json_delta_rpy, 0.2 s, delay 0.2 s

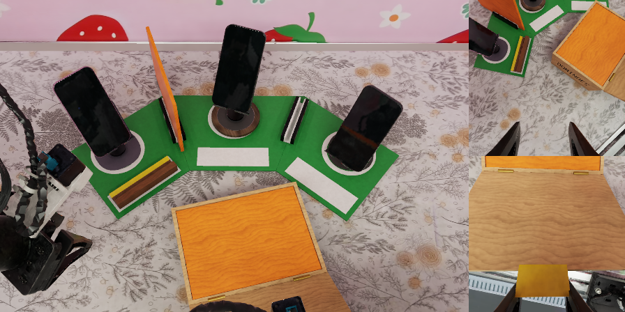R 58 -63 168, 34 8 -94, 24 -97 1, 44. L 233 211 214, 44 -37 -82, -64 -77 0, 51. Camera 6 7 759, 53 0 -85, 0 -100 0

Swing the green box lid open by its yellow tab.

{"right": {"position": {"x": -2.6, "y": -0.4, "z": -9.9}, "rotation": {"roll": -0.1, "pitch": -0.4, "yaw": -0.1}, "grip": 0.41}, "left": {"grip": 0.52}}
